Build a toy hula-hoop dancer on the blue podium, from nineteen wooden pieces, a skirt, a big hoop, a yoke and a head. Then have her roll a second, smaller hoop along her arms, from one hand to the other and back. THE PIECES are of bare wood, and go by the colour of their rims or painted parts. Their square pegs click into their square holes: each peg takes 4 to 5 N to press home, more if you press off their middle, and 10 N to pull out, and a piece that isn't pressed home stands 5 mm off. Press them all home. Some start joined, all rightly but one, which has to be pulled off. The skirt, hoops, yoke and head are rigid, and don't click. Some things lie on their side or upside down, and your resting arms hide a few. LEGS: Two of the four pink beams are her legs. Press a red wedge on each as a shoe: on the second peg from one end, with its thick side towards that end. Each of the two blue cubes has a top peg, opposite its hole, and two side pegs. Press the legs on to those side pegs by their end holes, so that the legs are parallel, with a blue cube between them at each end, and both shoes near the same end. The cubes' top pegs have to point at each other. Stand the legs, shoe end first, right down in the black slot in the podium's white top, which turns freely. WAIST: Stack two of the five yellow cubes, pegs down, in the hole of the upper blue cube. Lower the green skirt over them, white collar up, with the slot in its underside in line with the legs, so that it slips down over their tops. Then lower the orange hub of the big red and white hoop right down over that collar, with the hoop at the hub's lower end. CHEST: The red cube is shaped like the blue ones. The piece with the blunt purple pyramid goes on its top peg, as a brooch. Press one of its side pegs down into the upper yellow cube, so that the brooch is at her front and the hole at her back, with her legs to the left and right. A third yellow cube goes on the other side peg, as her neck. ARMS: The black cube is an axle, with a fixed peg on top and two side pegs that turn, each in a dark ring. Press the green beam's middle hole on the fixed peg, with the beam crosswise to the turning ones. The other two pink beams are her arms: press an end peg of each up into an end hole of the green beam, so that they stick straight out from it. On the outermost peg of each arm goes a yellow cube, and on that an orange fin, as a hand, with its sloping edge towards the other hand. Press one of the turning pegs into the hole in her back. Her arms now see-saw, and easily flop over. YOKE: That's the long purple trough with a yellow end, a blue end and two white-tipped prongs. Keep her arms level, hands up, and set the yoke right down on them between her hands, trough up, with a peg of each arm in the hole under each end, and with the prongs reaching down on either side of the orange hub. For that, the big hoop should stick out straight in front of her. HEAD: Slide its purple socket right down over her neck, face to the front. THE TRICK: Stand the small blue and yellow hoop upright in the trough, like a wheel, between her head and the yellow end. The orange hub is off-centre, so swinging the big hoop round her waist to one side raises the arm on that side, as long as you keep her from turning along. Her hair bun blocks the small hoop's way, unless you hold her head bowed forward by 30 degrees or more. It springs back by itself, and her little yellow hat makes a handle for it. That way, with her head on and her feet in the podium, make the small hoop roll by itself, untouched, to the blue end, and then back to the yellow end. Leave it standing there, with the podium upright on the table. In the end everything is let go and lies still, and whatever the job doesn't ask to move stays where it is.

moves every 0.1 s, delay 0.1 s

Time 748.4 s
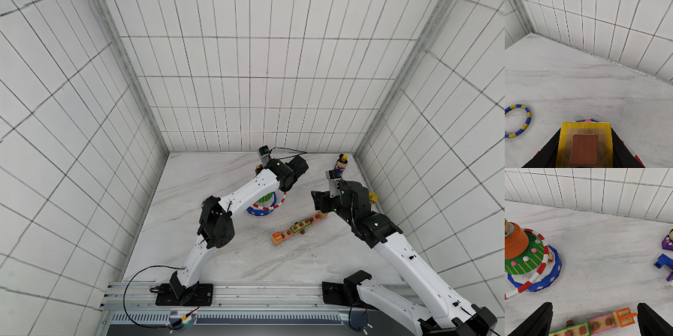C550 R562661358483551584598500519073 L506665387460551576589501546031

L498497501
L497497500
R504508500499498499483 L497497501501499502540
R508516501498496498483 L496497501501499502540
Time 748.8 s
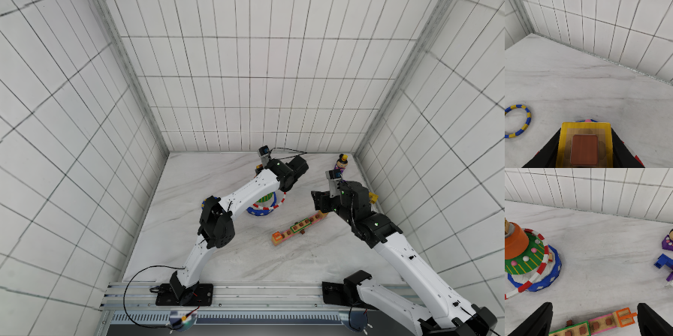C550 R563661358483551584598500519069 L506665387460551576589501546033

R513529499497493497490 L499499497501499501537
R514541497495490495500 L503508492498500501505
R513546495495487496500 L507513487497501500500
R511543496497485497500 L509516483496501500500
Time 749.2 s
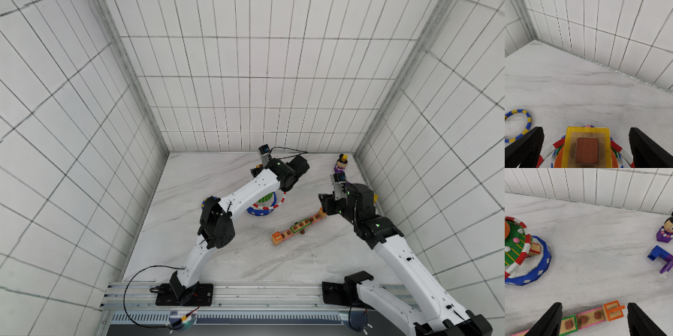C550 R570669358485555582598499519056 L506662387458547578588500547072

R504530496499486499500 L506517486496501500500
R502528496501484500500 L505519484495500501500
R503529496503484500500 L504520482495500501500
R503526496502487500500 L503517485495500501500
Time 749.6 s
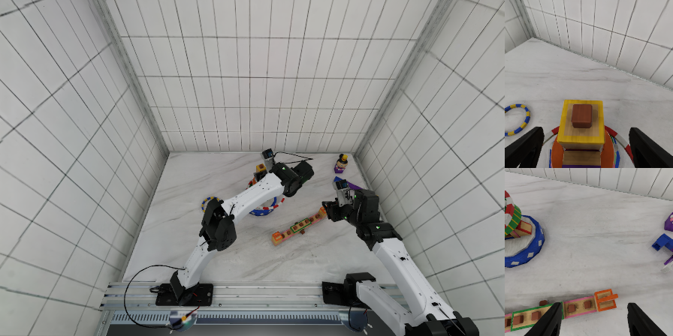C550 R576679357479559578597499526056 L509663383459546579589499546072

R503529494503486501500 L505519482495500501500
R504528495505485502500 L505520481495499501500
R508536494505486502500 L506522479494499502500
R504534493505485502500 L506524479494500502500
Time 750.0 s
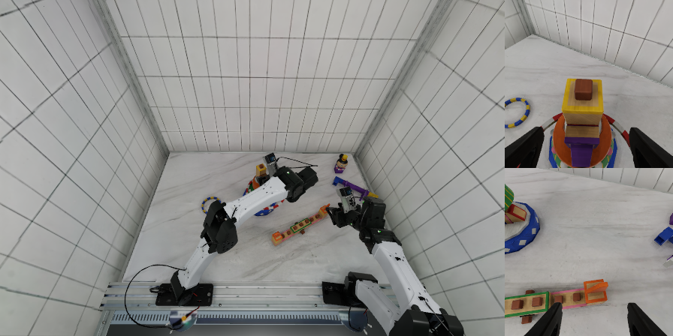C550 R582689356474558578595500532056 L511664378460546579589497546072

R498524495506486502500 L504524483494499503500
R495517499508487502500 L503523485494499503500
R493515501508488502500 L502524485494499503500
R493516500506490502500 L503524486494499503500
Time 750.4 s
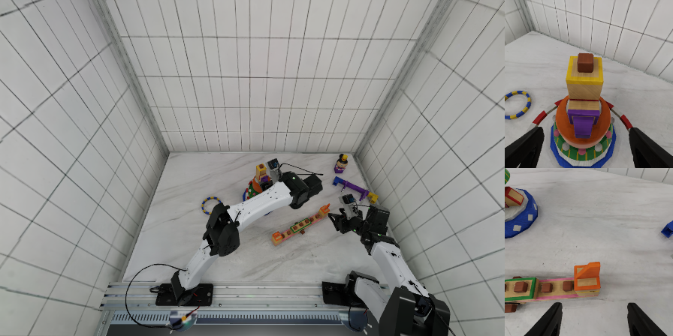C550 R585697355468555577592500538056 L514666374461547579589497546072

R493511499505492501500 L502521488494499503500
R491508500504493501500 L501522490494499504500
R490507501503494501500 L500521490494499504500
R489511501501495502500 L501519490494499503500
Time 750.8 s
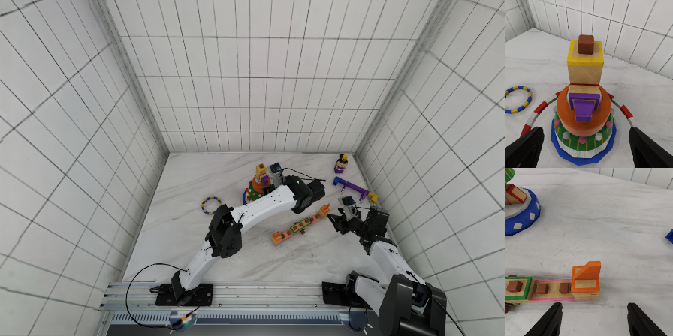C550 R585699357465551578591499542056 L515668371460547579589497546072

R489513500500496502500 L501517489495500503500
R488512500500496502500 L501518490495500503500
R488511500499496502500 L501519490494499503500
R490510499499497502500 L499519492494499504500
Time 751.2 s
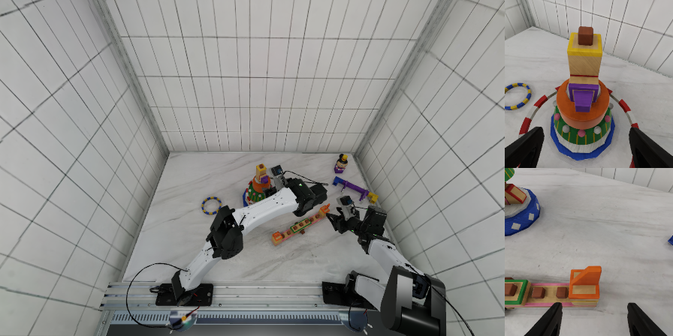C550 R584701359463550579590498544056 L517668369461547580589496546072

R492509497498498502500 L497519494494499504500
R493509495498499502500 L497517495494499504500
R493509494497499502500 L496516496494500504500
R493510494497498502500 L497516496494500504500
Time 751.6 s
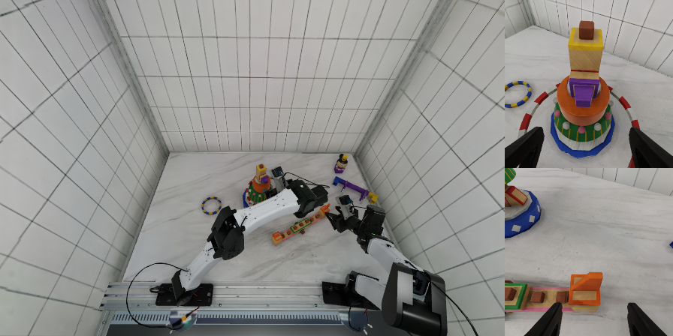C550 R584701360463549579590497544056 L517669368461547579589496546072

R494510494497498502500 L497516496494500504500
R494510494497498502500 L497516496494500504500
R494510494497498502500 L497516496494500504500
R494510494497498501500 L497516496494500504500
R494510494497498501500 L497516496494500504500
R494508494498498501500 L497515496494500504500
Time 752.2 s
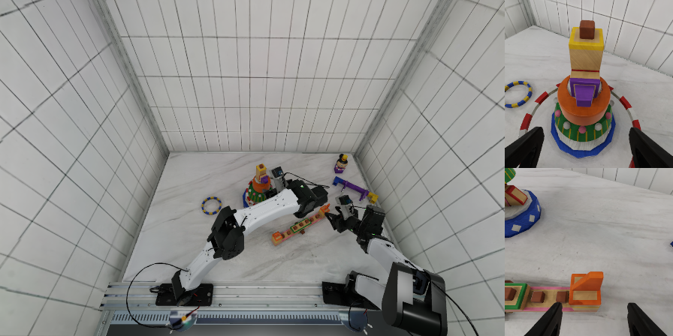C550 R583701360463549579590498544056 L517669368460547579589496546072

R494508494498498501500 L498513497494500503500
R494508494498498501500 L499511497495500502500
R494507495 L499509498496500501500
R494506495 L499508498496500501500
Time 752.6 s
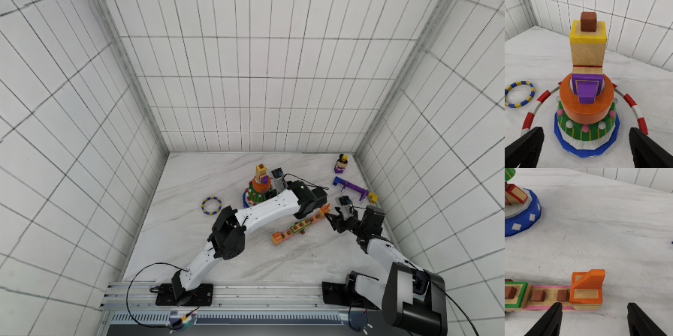C550 R583702359462549579590498544056 L517671367459547578589499546072

R495505496 L499508498496500501500
R496504497 L500507498496500500500
R496504497 L500507498496500500500
R496504497 L500507498496500500500
R496504497 L500507498496500500500
R497504497 L500507498496500500500
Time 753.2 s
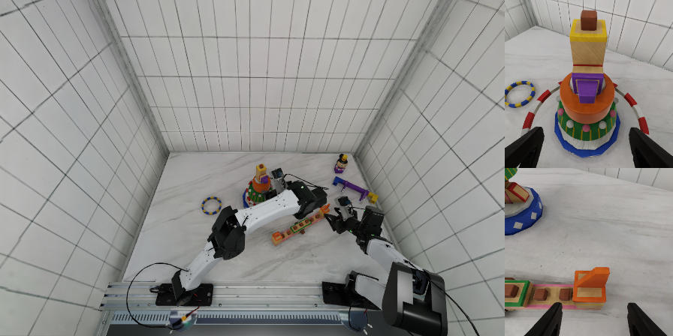C550 R583702359462550578589498545056 L516671367459547578589500546072

R498502498 L499506498497500500500
L499505499
L499504500
hold
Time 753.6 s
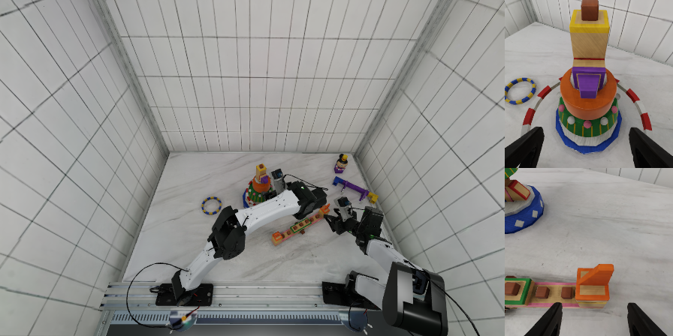C550 R582703358462550578589499545056 L516672367459549577589501546072

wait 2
R495503505
R492506510
R494506510
R498504512
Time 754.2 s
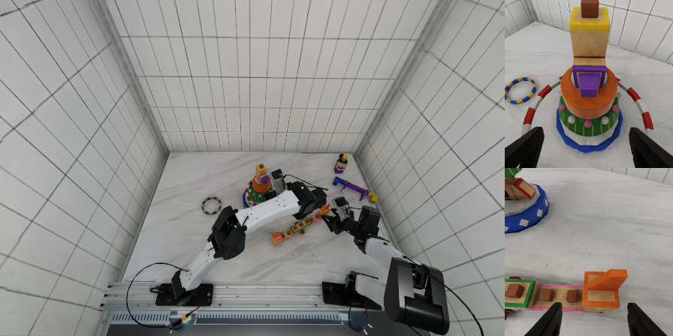C550 R579705359458551575588501548056 L516673367459549577589501546072

R501501514502503499500
R499502514502503499500
R501501512502503499500
R502498513503504499500
